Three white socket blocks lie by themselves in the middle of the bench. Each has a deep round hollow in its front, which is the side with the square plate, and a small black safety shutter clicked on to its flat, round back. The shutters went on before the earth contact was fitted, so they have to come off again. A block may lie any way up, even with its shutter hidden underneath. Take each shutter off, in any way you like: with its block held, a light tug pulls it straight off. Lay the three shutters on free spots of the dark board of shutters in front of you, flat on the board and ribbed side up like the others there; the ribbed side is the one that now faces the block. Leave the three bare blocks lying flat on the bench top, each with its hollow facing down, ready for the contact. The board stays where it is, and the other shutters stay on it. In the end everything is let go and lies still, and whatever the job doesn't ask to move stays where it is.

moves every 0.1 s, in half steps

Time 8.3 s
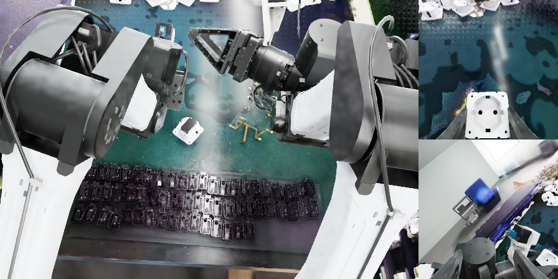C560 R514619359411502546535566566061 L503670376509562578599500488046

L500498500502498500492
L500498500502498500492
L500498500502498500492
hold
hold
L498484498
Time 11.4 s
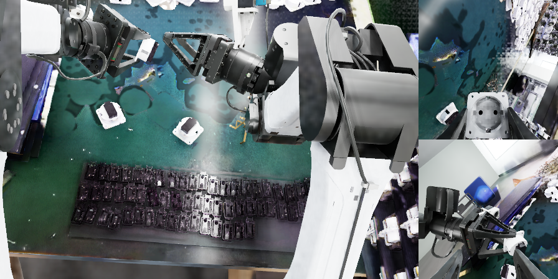C560 R505627363411503545535567565061 L493644372566558548533421551046

R488498509 L504418489477492446490
R488498509 L504418489477492446490
R487500507 L504416491478492445490
R489500508 L502416491481492447490
R495502505 L504426491487496458490
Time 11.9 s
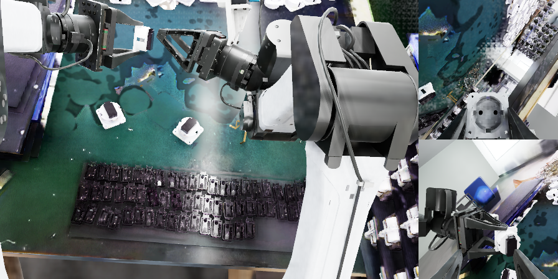C560 R502627364411502545535566566061 L491638372576545547505424565046

R495502505 L505432487488498462490
R497502505 L505434487489498466490
R495502505 L503436487488498464490
R495502505 L501440487492500473490
R495502503 L500438490494498473490
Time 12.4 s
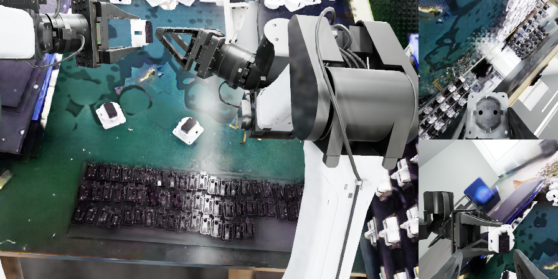C560 R502627365411502546536566566061 L491634372581536547489431572046

R493504504 L500438488492498471490
R493504504 L501440487494500473490
R495504505 L502444489498502480490
R498502502 L502448491501504487490
L504452491502504491490
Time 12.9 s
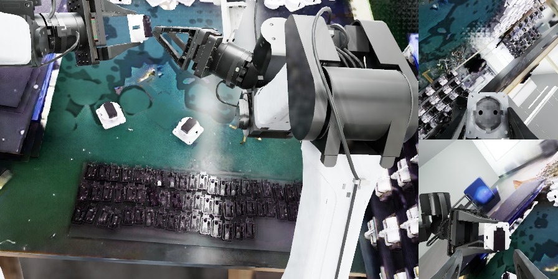C560 R501627365411502546536566567061 L490632371582530548481436574046

L504456489503504493490
L504456489505504493490
L502462491505504495490
L501478494
L501496496
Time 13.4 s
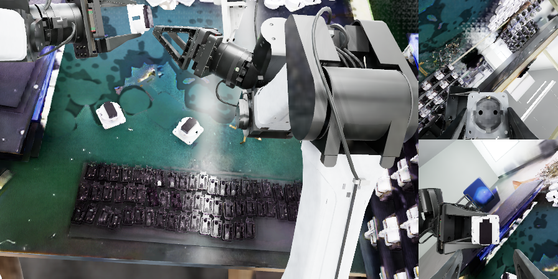C560 R501627365411502546536566566061 L491626371584527547480434573046

L500506498
L500508498
L500506500
L500506500
L500506500
L500506500
L500506500
L500506500
L500506500
L500506500
L500506500
L500506500
L500506500
L500504500
L500504500
L500504500
L500504500
R492498502498498502500
R485496505498496502500 L500504500
R479494508
R479490515
